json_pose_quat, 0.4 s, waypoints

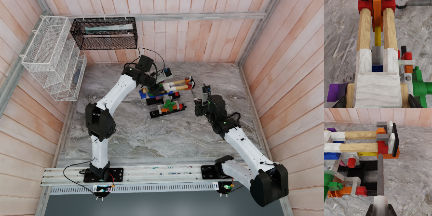R 320 -192 194, 81 29 -51, 26 -96 -14, 16. L 411 -16 198, 19 -64 -75, -96 -27 -2, 66. Camera -148 -5 966, 49 0 -87, -2 -100 -1
{"right": {"position": [0.320, -0.192, 0.194], "rotation": [0.125, -0.864, -0.083, -0.480], "gripper": 0.016}, "left": {"position": [0.411, -0.016, 0.198], "rotation": [0.207, 0.742, -0.569, 0.288], "gripper": 0.066}}

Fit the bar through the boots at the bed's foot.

{"right": {"position": [0.334, -0.188, 0.203], "rotation": [0.125, -0.855, -0.089, -0.495], "gripper": 0.000}, "left": {"gripper": 0.024}}
